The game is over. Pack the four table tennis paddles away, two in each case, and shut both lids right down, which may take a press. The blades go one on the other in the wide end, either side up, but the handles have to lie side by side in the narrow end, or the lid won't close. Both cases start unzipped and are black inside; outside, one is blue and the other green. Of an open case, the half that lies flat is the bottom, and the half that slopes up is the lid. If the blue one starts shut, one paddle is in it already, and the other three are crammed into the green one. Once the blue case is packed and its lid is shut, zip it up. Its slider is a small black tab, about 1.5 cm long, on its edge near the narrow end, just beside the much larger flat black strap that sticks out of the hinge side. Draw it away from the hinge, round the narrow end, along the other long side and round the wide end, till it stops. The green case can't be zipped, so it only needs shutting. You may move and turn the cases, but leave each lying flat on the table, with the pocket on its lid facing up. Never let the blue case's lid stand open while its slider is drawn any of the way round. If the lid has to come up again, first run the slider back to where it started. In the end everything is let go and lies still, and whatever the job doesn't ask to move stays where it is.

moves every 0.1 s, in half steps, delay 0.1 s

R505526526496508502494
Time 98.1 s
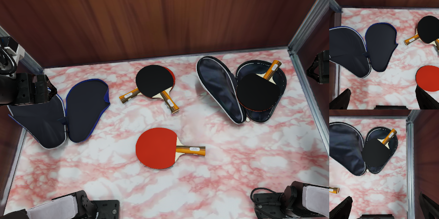C563 R588604322499588548600499504092 L410605317498589545600499506092

R512552553490516504494
R516584587484528507488
R519604605482538509490
R521600615486544509484
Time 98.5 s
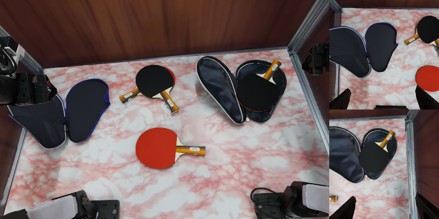C563 R591614336501590544600501495077 L410605317498589545600499506092

R523592617488548509489
R523592617490550508484
R523590621492552506488
R521592621494554504491
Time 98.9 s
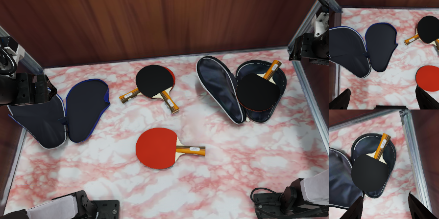C563 R594633355506594533596504473056 L410605317498589545600499506092

R521594625494556504500
R519594621496556502500
R519594615498556500500
R512588581500544498500
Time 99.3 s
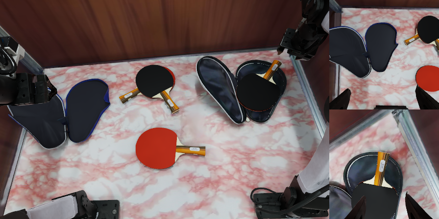C563 R597652375512596525586503449052 L410605317498589545600499506092

R508582548502530498500
R505560524504518496500
R504548510502512496500
R500540498498506498500
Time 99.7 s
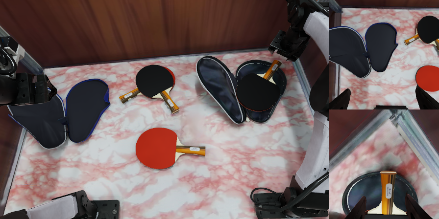C563 R598663381515595526580503440052 L410605317498589545600499506092

R498528496
R496520496
R496514498
R498512500
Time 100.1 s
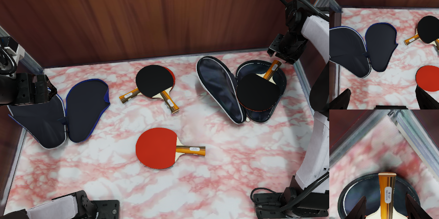C563 R598665381516596525579503439052 L410605317498589545600499506092

R498512500
R498510500
R498510500
R498510500
R498510500
R498510500
R498510500
R498510500
R498510500
R496510500
R498510500
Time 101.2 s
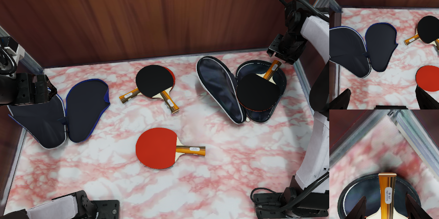C563 R598665381516595525579503439052 L410605317498589545600499506092

R500508500
R500506498
R500504500
hold
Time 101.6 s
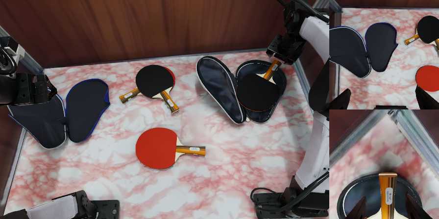C563 R598666381516596525579502438052 L410605317498589545600499506092

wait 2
R502522500
R504540498498500500500
R504552494
R504552492
R504544494
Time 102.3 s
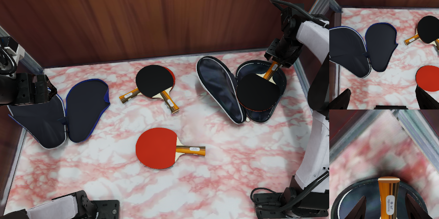C563 R598673381516596524579502438052 L410605317498589545600499506092

R504536496
R504522496498500500460
R504512494498500500460
R504504498500500500468
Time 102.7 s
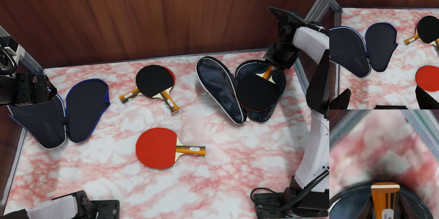C563 R598677381517596524579502438031 L410605317498589545600499506092

R504504496498500500469
R504504496498500500469
R504504498
R504456500502500500490 L520502497511496484500
R504408504506500500490 L540504494523490467500
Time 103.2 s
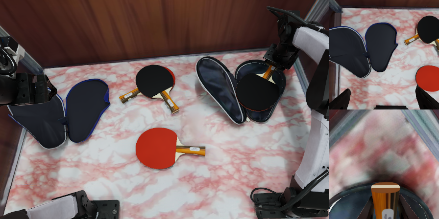C563 R598677381517596524579502438031 L410605318498589546600499507092

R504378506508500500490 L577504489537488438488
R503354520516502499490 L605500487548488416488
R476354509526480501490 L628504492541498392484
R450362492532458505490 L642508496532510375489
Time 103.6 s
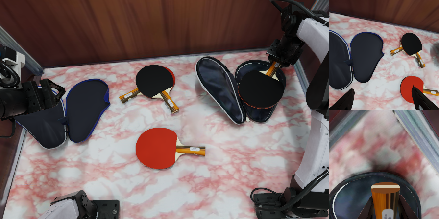C563 R597667378516597519579499439028 L421608318519571568594466508076

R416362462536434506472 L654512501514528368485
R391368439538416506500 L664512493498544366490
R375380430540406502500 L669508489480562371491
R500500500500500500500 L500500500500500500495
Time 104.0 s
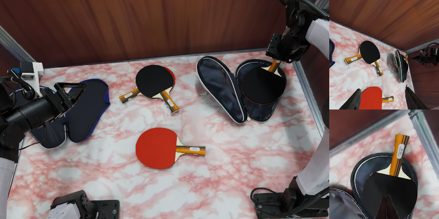C563 R584649371505591541595509470000 L442611324563534570558420486059

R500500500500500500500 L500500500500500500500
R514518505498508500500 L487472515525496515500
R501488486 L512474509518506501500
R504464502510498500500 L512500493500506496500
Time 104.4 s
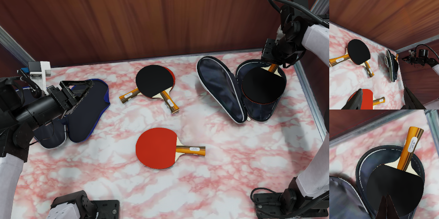C563 R583654371505593538595508469000 L441612325561535571559420488057

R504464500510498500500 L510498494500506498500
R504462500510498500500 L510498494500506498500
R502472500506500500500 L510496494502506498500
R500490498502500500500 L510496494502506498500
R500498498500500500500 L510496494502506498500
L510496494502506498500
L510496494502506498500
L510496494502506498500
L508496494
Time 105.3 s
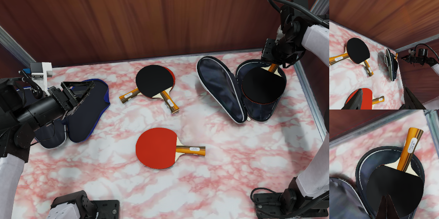C563 R583654371505592538595507469000 L441612324562535570559420488057

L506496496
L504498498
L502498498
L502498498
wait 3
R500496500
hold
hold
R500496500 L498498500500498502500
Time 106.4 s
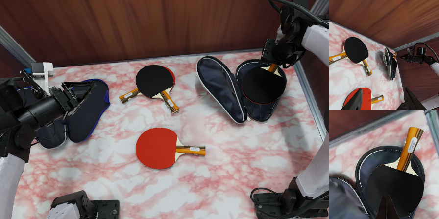C563 R583654371505593537595507469000 L442612324563534570558420487057

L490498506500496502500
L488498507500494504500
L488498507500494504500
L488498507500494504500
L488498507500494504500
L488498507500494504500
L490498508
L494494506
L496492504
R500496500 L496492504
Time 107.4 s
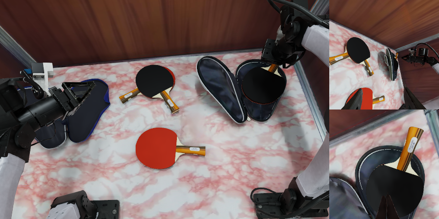C563 R583654371505593537595507469000 L441613325562536570559420488057

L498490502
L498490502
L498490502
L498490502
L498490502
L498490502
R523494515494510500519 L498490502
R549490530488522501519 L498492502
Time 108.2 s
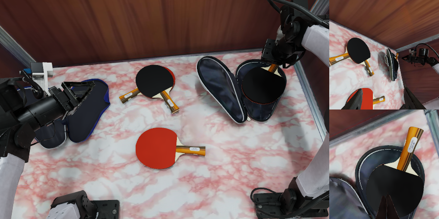C563 R583654369505594534595506469006 L441612325561535571560421488057

R573508565486536501540 L498496502
R593546580478548503534
R587576566476548501518
R576582553480542499500
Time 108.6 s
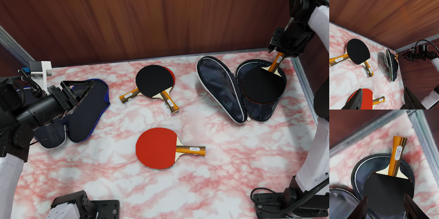C563 R594655379508597522587504451050 L441611325561535571560421488057

R549564532492528498500
R533550525500518496500
R519534513502510496500
R516534503496508496500
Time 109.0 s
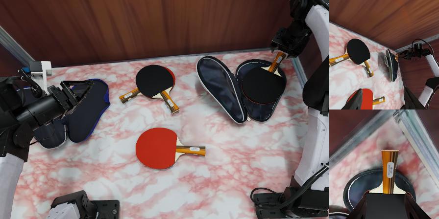C563 R598660383510597520582503443050 L441611325561535571560421488057

R510538498494504496500
R508538502494504498500
R508538500494502498500
R506534500494502498500
